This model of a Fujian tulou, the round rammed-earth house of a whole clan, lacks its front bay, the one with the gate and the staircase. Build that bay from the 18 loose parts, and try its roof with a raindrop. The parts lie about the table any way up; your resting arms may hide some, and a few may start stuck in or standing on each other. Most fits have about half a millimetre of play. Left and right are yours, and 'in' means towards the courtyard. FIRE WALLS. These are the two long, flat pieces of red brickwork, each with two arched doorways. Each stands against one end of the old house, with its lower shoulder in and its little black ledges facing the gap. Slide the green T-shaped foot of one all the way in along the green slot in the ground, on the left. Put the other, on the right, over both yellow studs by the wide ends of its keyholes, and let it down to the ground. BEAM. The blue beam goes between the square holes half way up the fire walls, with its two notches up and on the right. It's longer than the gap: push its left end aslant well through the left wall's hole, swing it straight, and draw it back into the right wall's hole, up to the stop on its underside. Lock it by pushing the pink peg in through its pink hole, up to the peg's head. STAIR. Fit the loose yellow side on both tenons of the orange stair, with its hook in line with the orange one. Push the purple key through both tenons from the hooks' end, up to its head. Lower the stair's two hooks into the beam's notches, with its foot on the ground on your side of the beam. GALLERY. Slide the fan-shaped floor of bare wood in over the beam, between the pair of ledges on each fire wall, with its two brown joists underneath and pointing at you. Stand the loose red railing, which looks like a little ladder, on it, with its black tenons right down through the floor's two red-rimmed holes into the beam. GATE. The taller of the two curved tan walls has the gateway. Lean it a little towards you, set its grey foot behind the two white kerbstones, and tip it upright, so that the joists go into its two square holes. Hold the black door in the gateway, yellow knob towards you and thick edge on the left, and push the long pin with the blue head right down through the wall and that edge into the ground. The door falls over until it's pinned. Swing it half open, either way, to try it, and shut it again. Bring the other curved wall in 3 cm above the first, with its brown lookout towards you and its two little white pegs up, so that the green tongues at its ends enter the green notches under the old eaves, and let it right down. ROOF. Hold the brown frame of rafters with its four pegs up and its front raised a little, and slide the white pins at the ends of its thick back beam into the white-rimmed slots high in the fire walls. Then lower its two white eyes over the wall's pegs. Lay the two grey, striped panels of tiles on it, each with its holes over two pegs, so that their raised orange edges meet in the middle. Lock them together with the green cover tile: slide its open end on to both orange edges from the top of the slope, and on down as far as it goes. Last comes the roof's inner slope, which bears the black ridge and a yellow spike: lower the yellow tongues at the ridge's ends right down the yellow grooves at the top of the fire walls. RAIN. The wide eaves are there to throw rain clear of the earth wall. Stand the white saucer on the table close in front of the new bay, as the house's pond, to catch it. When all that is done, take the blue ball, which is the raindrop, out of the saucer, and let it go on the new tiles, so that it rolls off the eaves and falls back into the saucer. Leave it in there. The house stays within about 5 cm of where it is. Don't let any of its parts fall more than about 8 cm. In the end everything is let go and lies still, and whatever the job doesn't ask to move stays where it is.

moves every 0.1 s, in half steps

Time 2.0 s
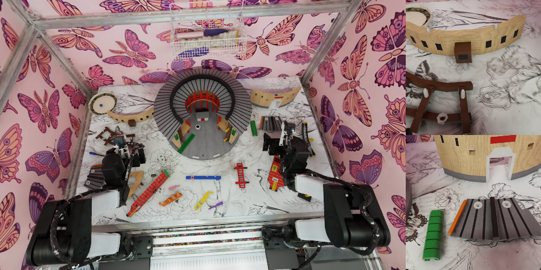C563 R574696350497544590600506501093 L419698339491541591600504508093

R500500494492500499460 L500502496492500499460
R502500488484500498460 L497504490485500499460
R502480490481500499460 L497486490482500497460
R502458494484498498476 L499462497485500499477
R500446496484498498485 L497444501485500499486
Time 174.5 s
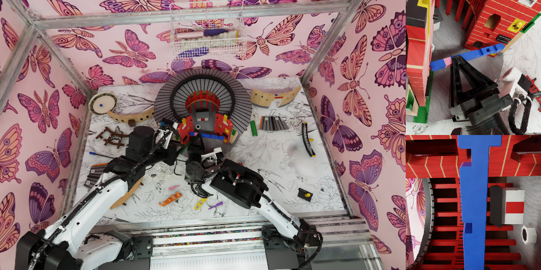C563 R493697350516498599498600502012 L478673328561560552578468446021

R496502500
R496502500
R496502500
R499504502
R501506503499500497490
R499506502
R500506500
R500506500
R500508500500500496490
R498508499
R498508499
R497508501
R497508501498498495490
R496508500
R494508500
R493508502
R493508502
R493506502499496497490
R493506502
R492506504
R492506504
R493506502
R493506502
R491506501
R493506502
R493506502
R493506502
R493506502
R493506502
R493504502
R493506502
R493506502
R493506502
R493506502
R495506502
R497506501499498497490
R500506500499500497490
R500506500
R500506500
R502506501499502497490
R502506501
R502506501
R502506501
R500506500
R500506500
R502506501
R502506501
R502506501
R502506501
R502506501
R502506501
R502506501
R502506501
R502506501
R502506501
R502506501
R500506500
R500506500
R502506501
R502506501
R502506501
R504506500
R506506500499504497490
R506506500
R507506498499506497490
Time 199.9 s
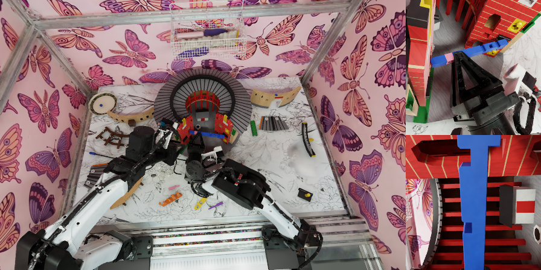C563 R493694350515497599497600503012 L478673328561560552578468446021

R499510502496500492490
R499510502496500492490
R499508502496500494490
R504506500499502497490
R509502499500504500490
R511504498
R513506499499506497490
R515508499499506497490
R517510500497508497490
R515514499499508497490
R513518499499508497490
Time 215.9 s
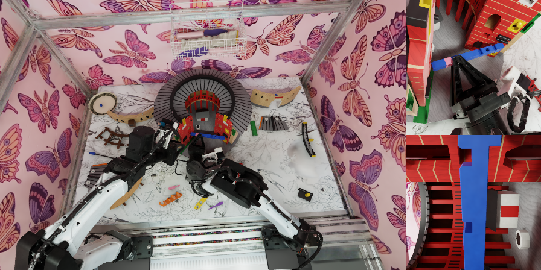C563 R494699351516499599500600501012 L478673328561560552578468446020

R496492500504498508490
R497492501504498506490
R497492501504500506490
R497494501
R497496501
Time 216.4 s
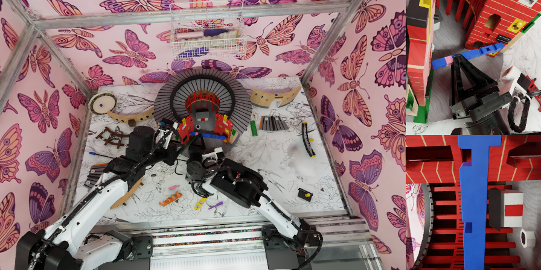C563 R494697351516498599497600503012 L478673328561560552578468446020

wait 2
R500506500
R500506500
R500506500
R500506500
R500506500
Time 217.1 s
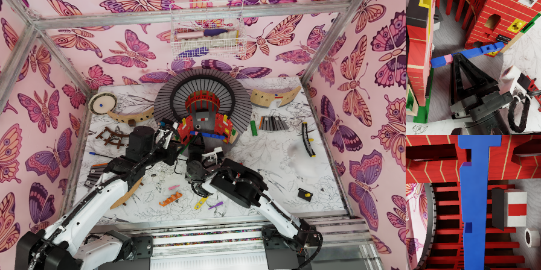C563 R494697351517497599496600503012 L478673328561560552578468446020

R500508500
R500508500
R500508500
R500508500
R500504500
hold
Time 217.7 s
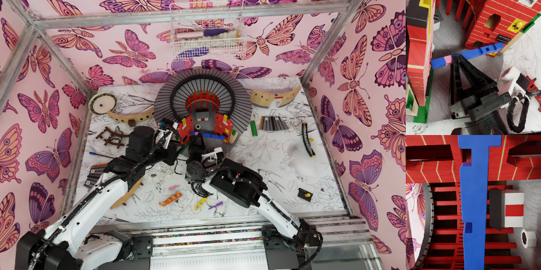C563 R494698351517498599497600503012 L478673328561560552578468446020

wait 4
R497500501500498500490
R496500500500496500490
R491500501501494498490
R489500500501492498490
R487498501501492498490
R487498501500492500490
R489498502500492500490
R491498501500492500490
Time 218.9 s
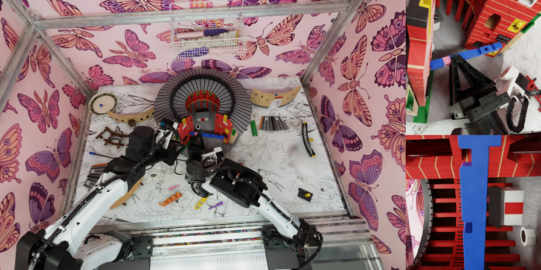C563 R493698351515498599498600503012 L478673328561560552578468446020

R491498501502494501490
R492496499501494503490
R492496499501494503490
R494496500
R496498500
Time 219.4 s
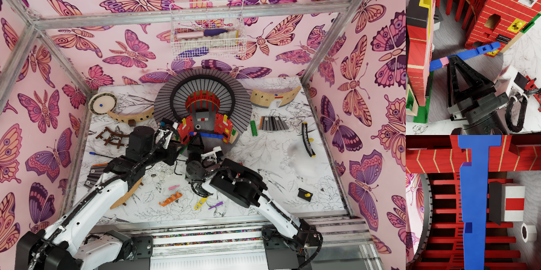C563 R492698351513498599498600503012 L478673328561560552578468446020

hold
hold
hold
hold
R500498500500498500490
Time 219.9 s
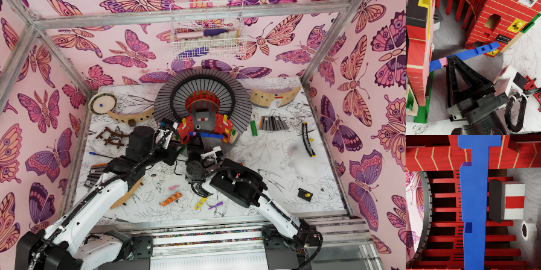C563 R492698351512498599497600503012 L478673328561560552578468446020

R497500501499496497490
R496498500
R495498502500494496490
R494496504498494495490
R492496504498492495490
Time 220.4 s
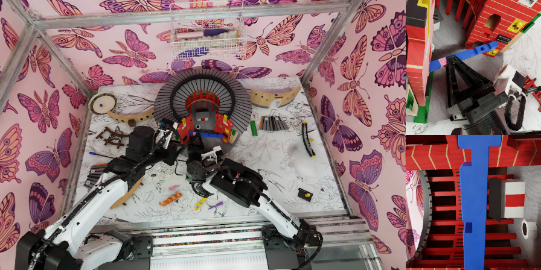C563 R491698352510497599496600503012 L478673328561560552578468446020

R489496502498490495490
R488496504498490495490
R486496503498490493490
R484496503498490493490
R484496503498490493490
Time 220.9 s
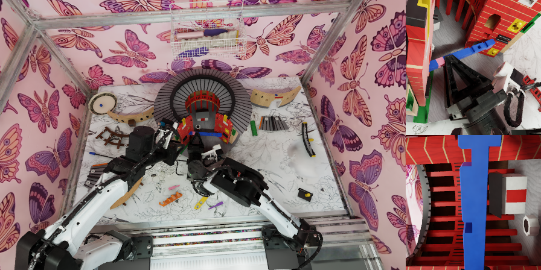C563 R490698352506497600496600503012 L478673328561560552578468446020

R487496501498490493490
R487496501498490495490
R486496503498488495490
R486496503498490495490
R485496505498490493490
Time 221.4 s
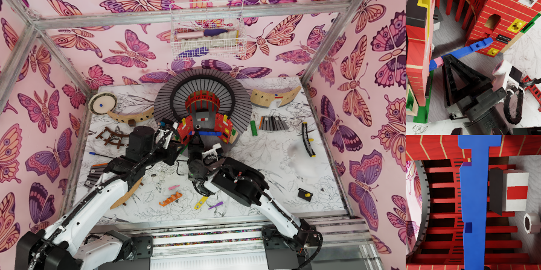C563 R490698353503497600496600503012 L478673328561560552578468446020

R484496503498490493490
R484496503498488493490
R482496502498488493490
R484496503498488493490
R484496503500488496490
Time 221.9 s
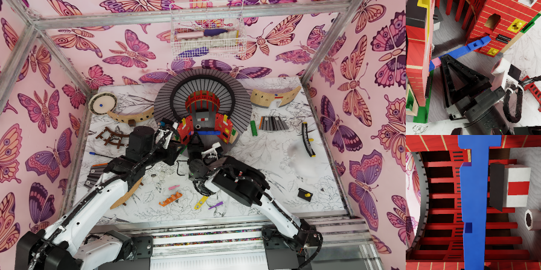C563 R488698353498498600497600502012 L478673328561560552578468446020

R491498501500492496490
hold
R506498500
R508498501
R508500501500502500490
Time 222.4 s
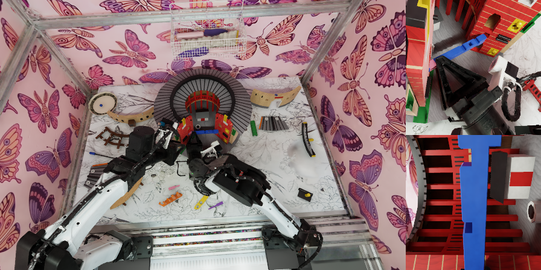C563 R487698353494498600499600502012 L478673328561560552578468446020

R508498501
R506500500
R506498502
R506500502
R506500502502498501490
R504500501
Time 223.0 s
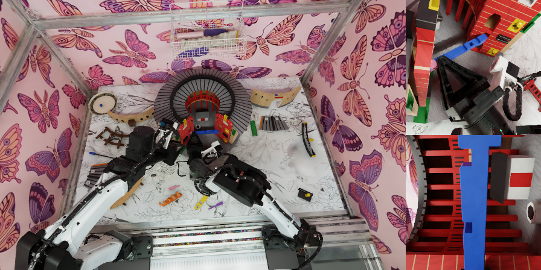C563 R487698353493498600499600502012 L478673328561560552578468446020

R504498501
R503500503
R503500503500498500490
R504500501
R504500501
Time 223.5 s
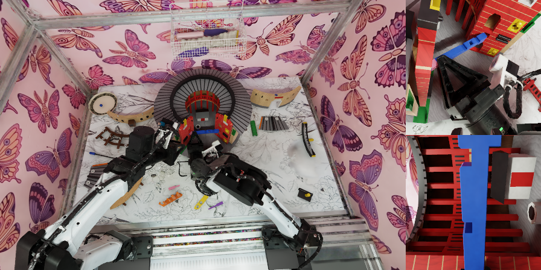C563 R487698353492498600499600502012 L478673328561560552578468446020

R506500502
R504500501
R504500501
R504500501
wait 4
R503500503
R507498505
R509498504
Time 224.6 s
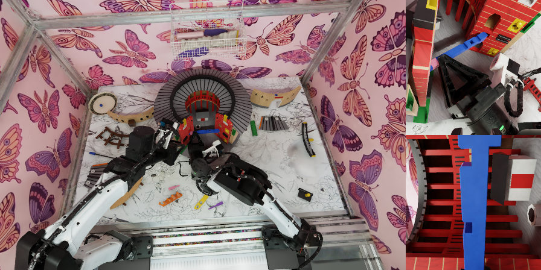C563 R488698353491498600500600502012 L478673328561560552578468446020

R509498504499502502490
R508498501
R508498501
R510498502
R510498502501502503490
